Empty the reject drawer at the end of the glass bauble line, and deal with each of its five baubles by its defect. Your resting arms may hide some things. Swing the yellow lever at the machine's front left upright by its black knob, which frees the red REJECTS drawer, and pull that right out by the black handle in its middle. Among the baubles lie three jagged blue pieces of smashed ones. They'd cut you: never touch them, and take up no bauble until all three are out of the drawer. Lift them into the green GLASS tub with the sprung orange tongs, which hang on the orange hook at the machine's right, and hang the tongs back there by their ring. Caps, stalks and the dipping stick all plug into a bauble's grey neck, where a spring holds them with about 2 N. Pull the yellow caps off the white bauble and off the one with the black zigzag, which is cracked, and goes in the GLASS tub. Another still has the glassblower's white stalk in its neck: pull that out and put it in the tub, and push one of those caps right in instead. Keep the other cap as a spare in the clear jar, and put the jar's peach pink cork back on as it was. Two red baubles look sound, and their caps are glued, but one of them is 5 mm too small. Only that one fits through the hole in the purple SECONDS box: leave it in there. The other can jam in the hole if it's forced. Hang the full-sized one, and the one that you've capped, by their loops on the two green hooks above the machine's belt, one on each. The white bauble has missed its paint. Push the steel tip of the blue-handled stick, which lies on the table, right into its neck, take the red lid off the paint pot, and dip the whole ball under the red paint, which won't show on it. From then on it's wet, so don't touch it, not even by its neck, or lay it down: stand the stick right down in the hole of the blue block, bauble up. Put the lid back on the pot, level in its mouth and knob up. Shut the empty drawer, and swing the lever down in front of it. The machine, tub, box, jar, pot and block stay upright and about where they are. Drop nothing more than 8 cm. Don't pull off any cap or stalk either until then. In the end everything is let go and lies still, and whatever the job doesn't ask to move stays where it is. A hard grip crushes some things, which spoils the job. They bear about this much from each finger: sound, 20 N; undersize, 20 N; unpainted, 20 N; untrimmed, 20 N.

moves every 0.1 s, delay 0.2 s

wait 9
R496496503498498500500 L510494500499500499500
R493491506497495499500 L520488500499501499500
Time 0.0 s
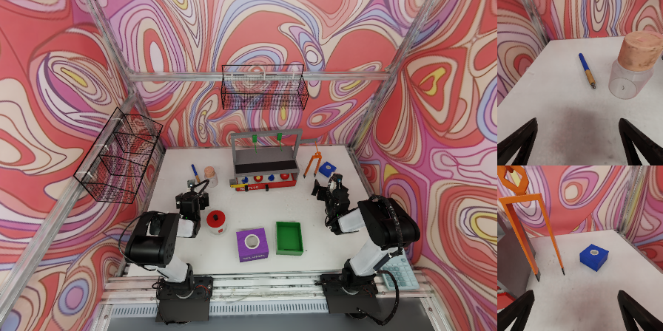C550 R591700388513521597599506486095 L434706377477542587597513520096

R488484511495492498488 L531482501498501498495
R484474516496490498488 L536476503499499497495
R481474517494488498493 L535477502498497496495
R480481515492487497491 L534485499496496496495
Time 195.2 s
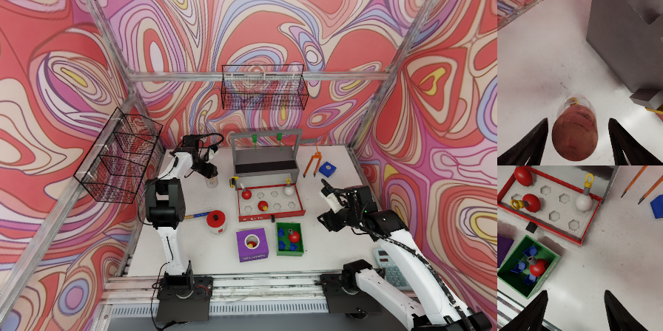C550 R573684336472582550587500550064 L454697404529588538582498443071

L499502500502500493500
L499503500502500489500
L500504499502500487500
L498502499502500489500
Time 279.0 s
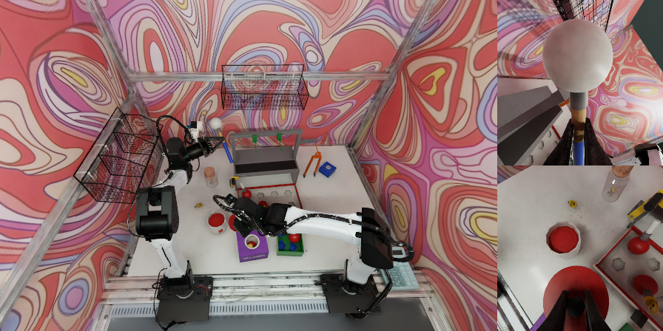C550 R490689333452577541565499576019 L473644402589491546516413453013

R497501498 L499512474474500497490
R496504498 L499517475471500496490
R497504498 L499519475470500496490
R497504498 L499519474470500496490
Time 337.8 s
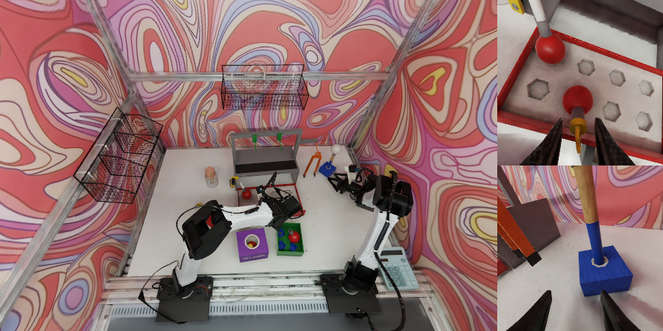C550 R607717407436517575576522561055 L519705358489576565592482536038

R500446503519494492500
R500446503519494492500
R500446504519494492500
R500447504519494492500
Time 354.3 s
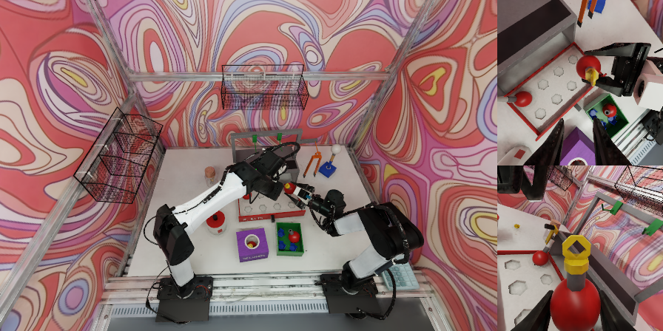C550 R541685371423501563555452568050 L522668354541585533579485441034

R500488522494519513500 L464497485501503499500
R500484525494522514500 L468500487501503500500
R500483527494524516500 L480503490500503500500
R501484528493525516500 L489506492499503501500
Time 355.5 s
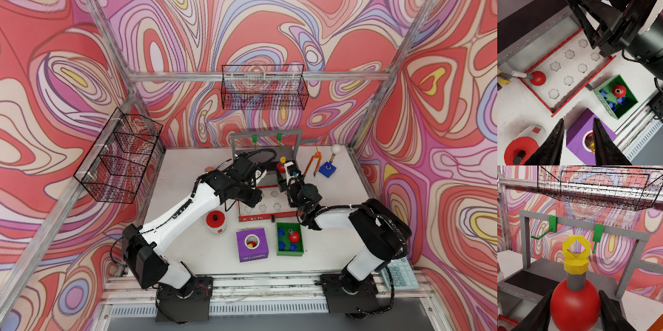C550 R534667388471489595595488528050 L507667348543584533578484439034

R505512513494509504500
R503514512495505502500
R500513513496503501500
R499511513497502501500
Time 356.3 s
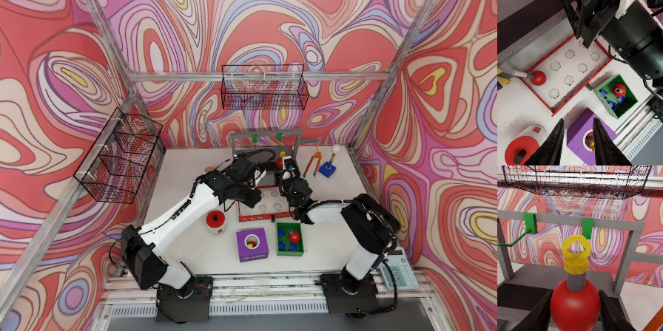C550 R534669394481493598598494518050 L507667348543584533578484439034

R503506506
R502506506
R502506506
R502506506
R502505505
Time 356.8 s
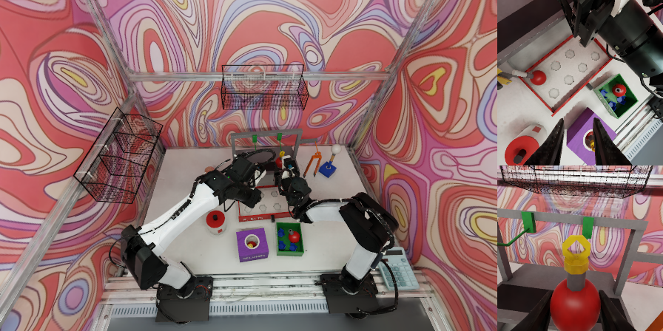C550 R534670395482493598598494518050 L507667348543584533578484439034

R501504503
R501502501
hold
hold
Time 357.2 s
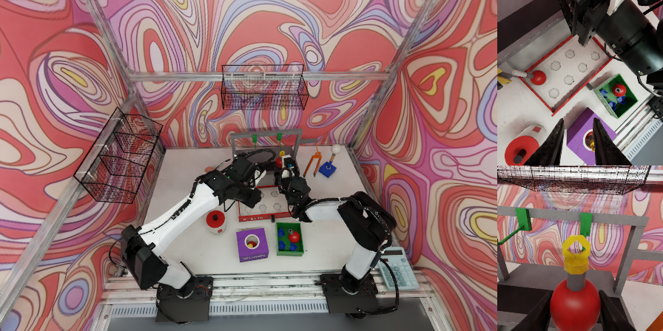C550 R534671396483494598598495517050 L507667348543584533578484439034

hold
R501502503
R502504505
R501504506
R500503506
R499501506
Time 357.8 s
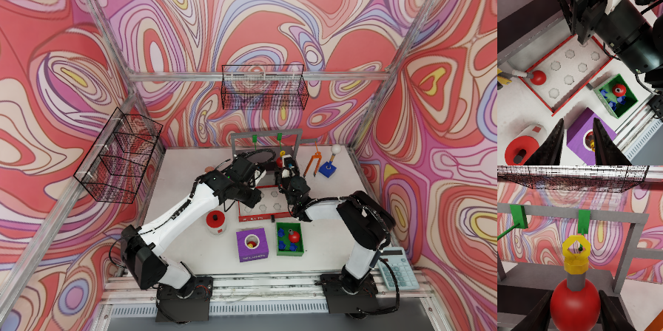C550 R536673397485495599599495515050 L507667348543584533578484439034

R499499505
R499498502
R497496500502498502500
R496494499503497502500
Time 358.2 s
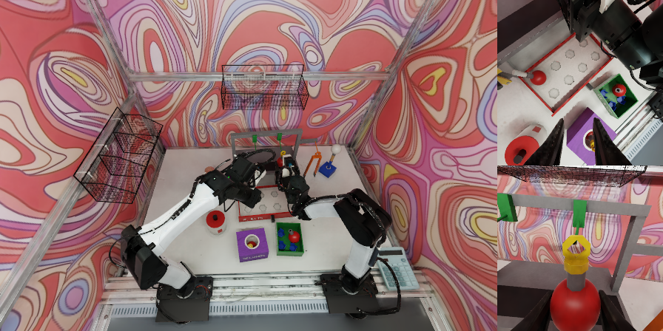C550 R537675399486496599599494514050 L507667348543584533578484439034

R496494499503497502500
R496494499502497501500
R496494499502497501500
R496495499502498501500
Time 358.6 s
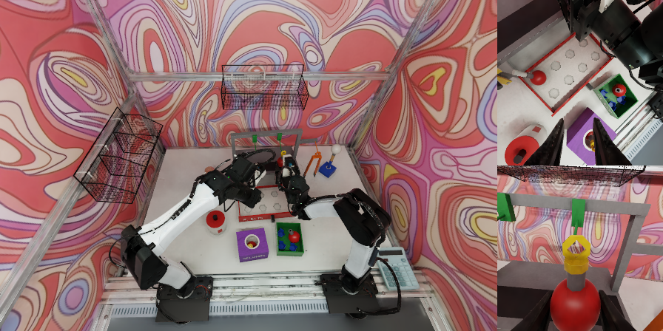C550 R537675399486496599599495514050 L507667348543584533578484439034

R497495499
R499497499
R499498499
hold
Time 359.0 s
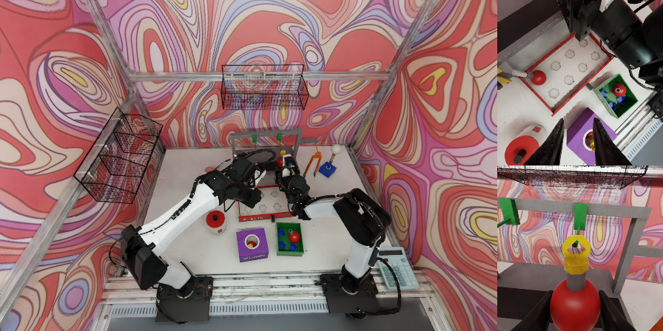C550 R536674399484494599599496515050 L507667348543584533578484439034

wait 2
R499501502
R499502504
R499503506
R498505507
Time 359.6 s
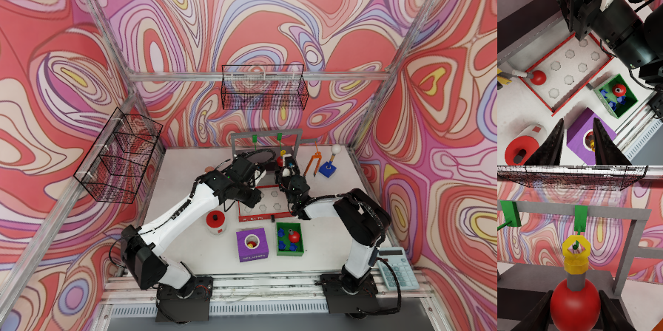C550 R536673400484493599599496516050 L507667348543584533578484439034

R499506507
R500505507
R501504505
R501503503
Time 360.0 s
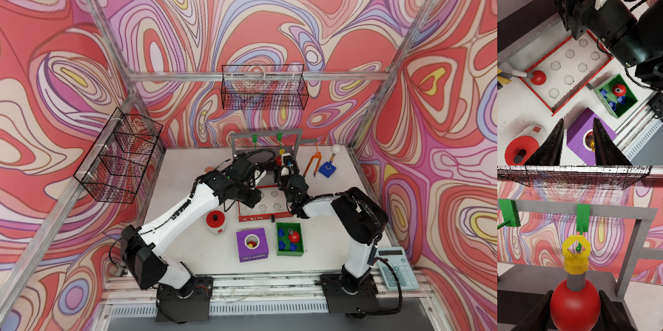C550 R535674401484494599599496516050 L507667348543584533578484439034

R501503502
R501503502
R501502502
hold
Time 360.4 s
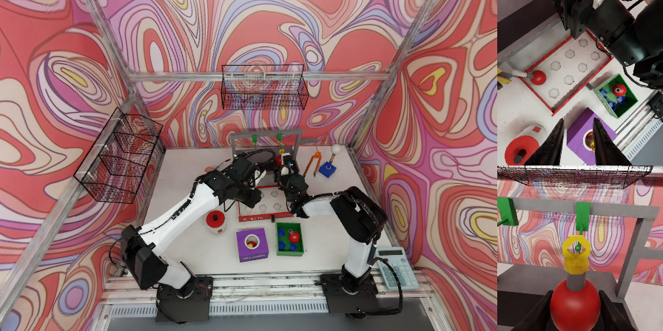C550 R535674402484494599599496516050 L507667348543584533578484439034

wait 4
R500502502
R499503505
R499504507
R499504507
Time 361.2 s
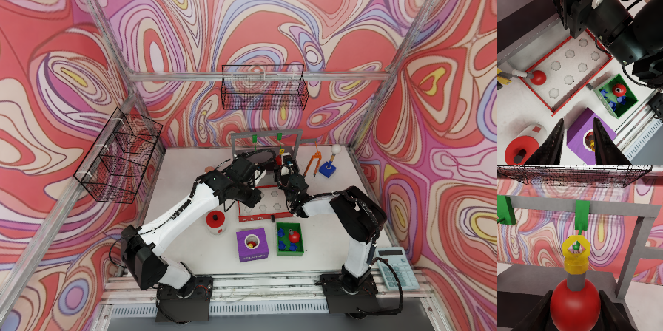C550 R535675403484494599599496516050 L507667348543584533578484439034

R499503507
R499502506
R500501504
hold
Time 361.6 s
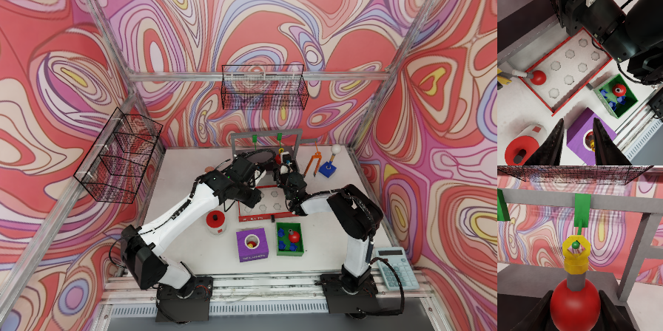C550 R535676405484494599599495515050 L507667348543584533578484439034

hold
hold
hold
R500501500500500500522 L499503503500496501500
R500501500500500500522 L498505506500492502500
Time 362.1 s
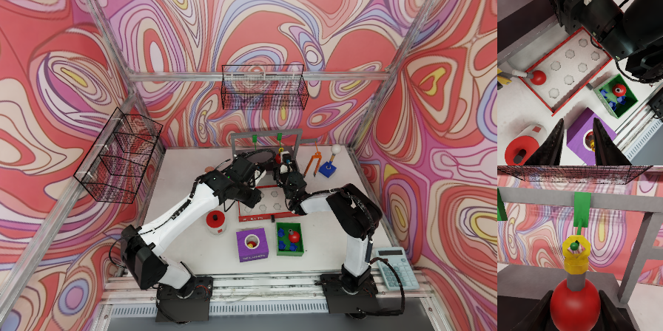C550 R535676406484494599599495516050 L507667348543584533578484439034

R500501500500500500513 L496510512499485503500
L494514518499479504500
R502503487 L494515521499475505500
R504504474 L494514522500472504500
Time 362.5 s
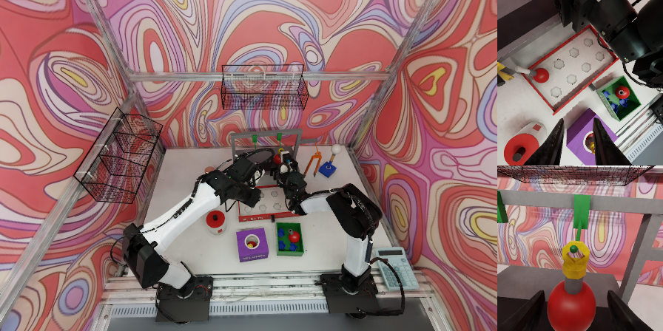C550 R535676406484493599599496516071 L506670350537586535584485448034

R513505463 L494510522502473503500
R521499457 L495505522504474502500
R522487461503501502500 L496500521505477501500
R531484474504501503500 L497499520506479501500
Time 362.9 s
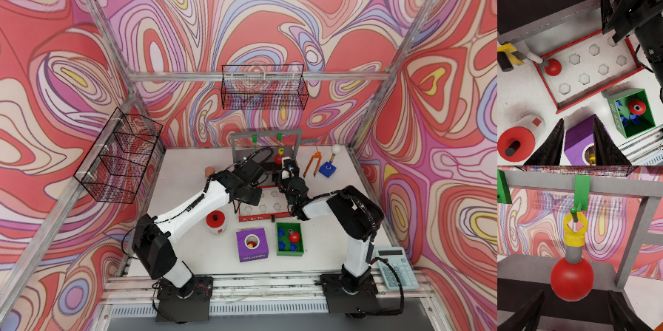C550 R538681398483498598598494517071 L504677355522589539595490470034

R539487485503501502500 L497498520507480501500
R546492491 L497498520507480501500
R536494494 L499496517507484500500
R527494493 L498498520508481500500
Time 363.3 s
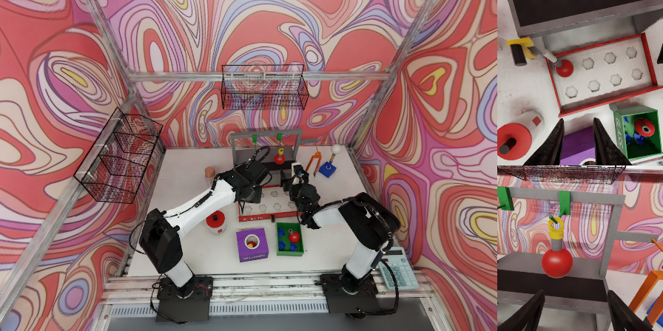C550 R550679393486496599599495514071 L502681359511589543599493488034

R524495492501497501500 L497501522509478501500
R517497492501497501500 L496504526510474502500
R510496493 L494507527512472502500
R500496493501497501500 L493506527514472502500
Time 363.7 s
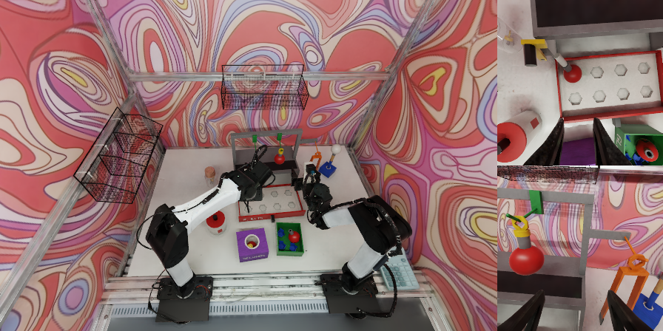C550 R560678393487495599599496513071 L501684363501588548600496506034

R498497492 L492504527516472502500
R499498492 L493503528518472501500
R500498492 L493502528518474501500
R500498494 L494498522516480501500
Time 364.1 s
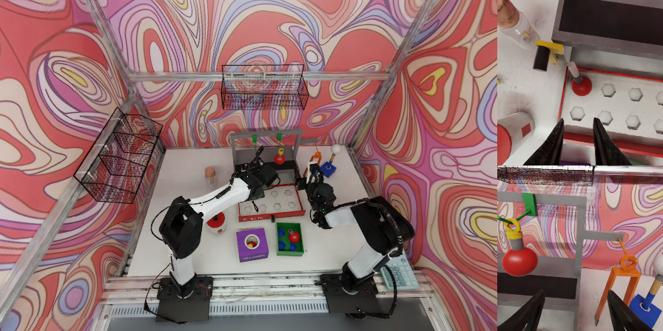C550 R560677393485494599599496515071 L499690370485583553595498530034

R500499497 L495496520515483500500
R499501498 L495494517514485500500
R499502499 L496495516513486501500
R499502499 L497496515511487502500
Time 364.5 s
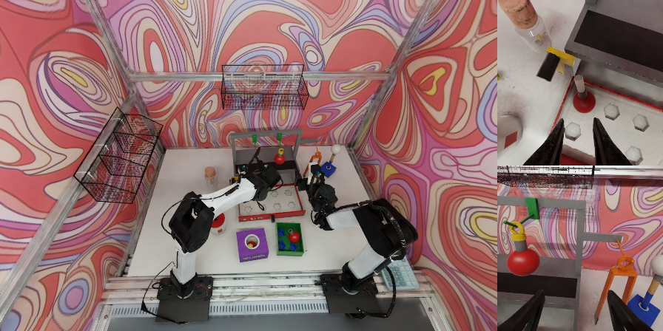C550 R560676392485493599599497515071 L498693374475578557589495545034

R499502500 L497495513510490502500
R499502500 L496495511509491502500
L495495510509491502500
L496497511509491502500
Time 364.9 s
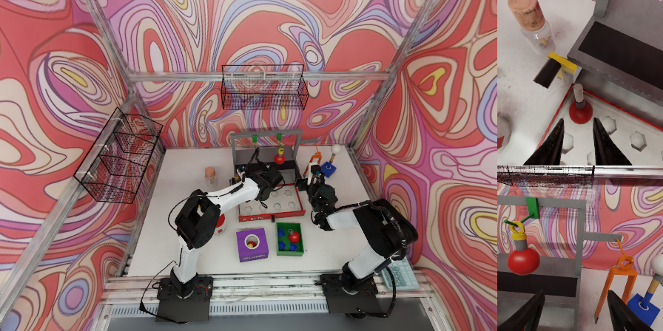C550 R560677391485494599599496515071 L497695377469574560584491554034

L497496509508493503500
L497494507506495503500
L497491506506496502500
L498490505505497502500
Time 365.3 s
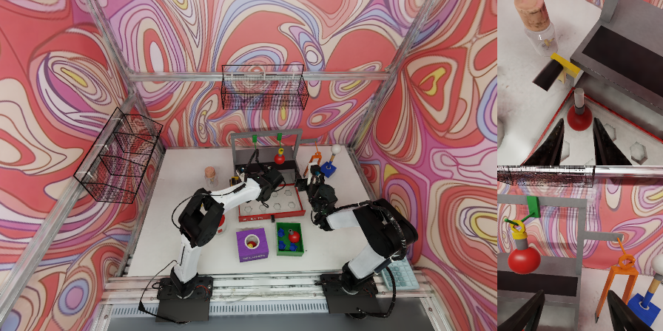C550 R560677391485494599599496515071 L497697379465571561581489558034

L498491504504498502500
L498492504504498503500
L498494503503499503500
L498497501
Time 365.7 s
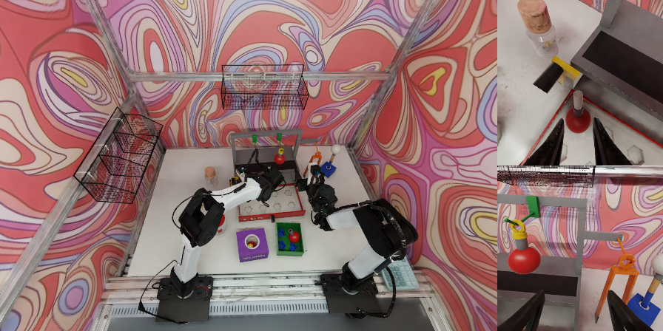C550 R560677391485494599599496515071 L497695380465570562580487559034

L498500499
hold
hold
hold
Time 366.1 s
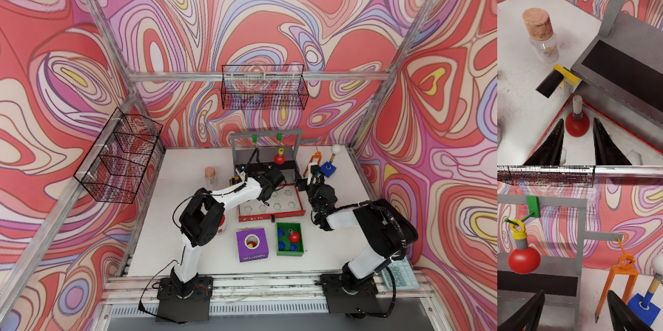C550 R560677391485494599599496515071 L496694380462567564579488560034

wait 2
L496505506
L492509512
L492509512
L490513513499500500496
L490515512
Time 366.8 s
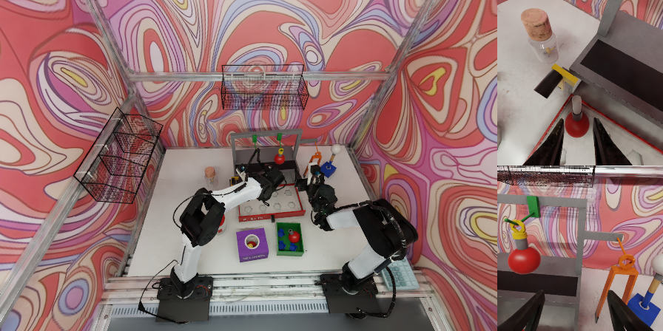C550 R560677391485494599599496515071 L496694382463567564580487559034

L490517510
L491516509
L494512506
L495512506
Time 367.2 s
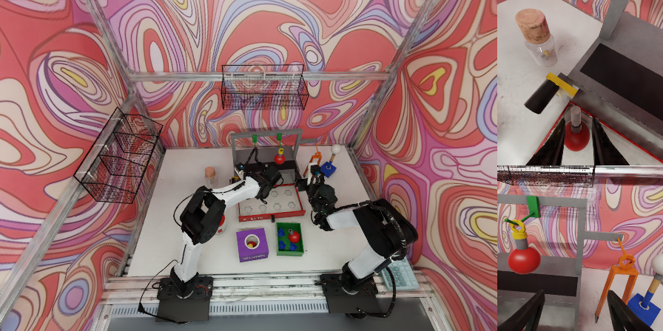C550 R560677391485494599599496515071 L494697385462567564579488560031

L495513505
L494515505497501499500
L493516505497501499500
L495514504497501499500
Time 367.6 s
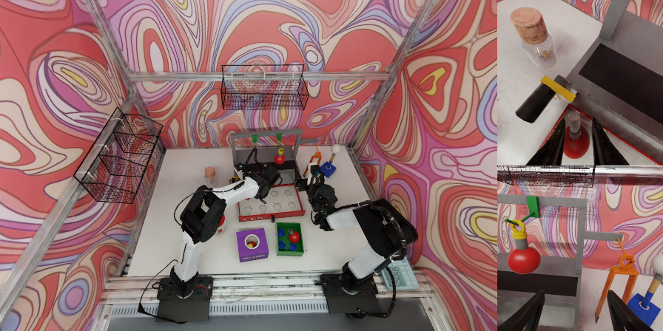C550 R560677391485494599599496515071 L493699386462566564580488559031

L496512502497501498500
L498510501497501498500
L497509500497501498500
L497509500497501498500
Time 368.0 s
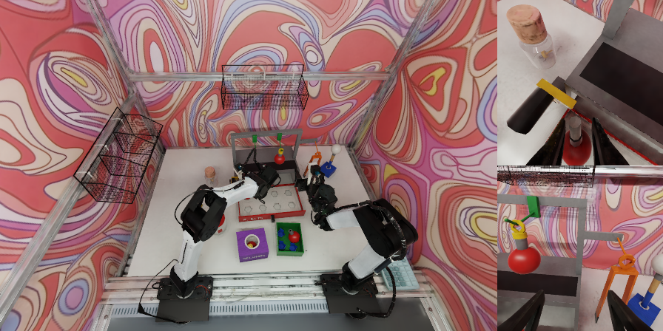C550 R560677391485494599599496515071 L493700387461566564580488559031

L497509500497501498500
L497507500
L499503500
hold
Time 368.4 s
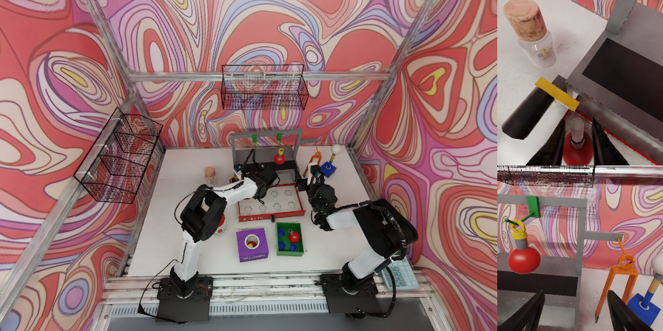C550 R560677391485494599599496515071 L492702387462568563580489559031

hold
L501498500
L500498500
L500498500
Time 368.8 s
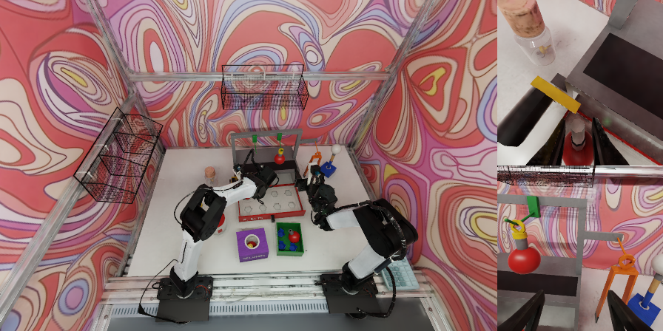C550 R560677391485494599599496515071 L492703387463569563580489559031

L500498500
L500498500
L500498500
L500498500
L499496501501499500495
L499495501501500500495
L499495501501500500495
L499495501501500500495
L499495501501499500495
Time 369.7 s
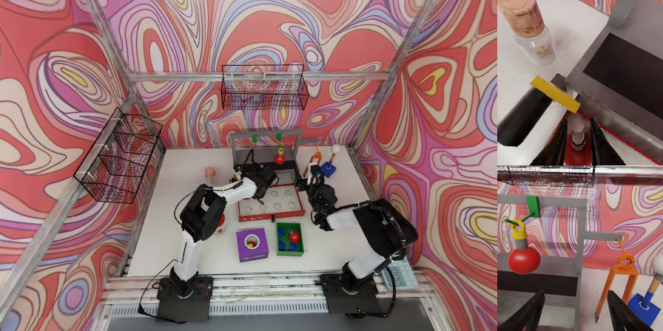C550 R560677391485494599599496515071 L492703387463569563580489559026

L498495501501499500495
L499495501501499500495
L499495502501500500495
L499495502501500500495
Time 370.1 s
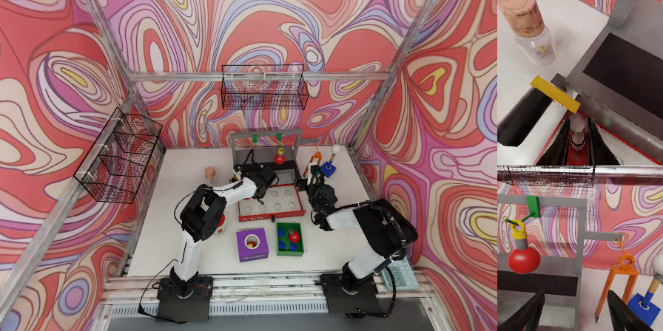C550 R560677391485494599599496515071 L492703387463569563580489559019

L499495502501500500495
L500495502501500500495
L500495501501500500495
L501495501
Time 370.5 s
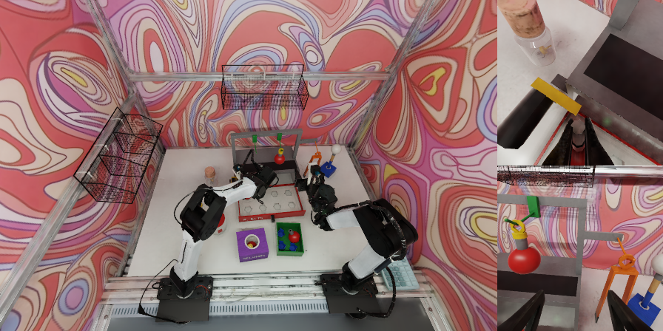C550 R560677391485494599599496515071 L492703387463569563580489559013

L501495501
L501496501
L502490498501500500508
L503484495
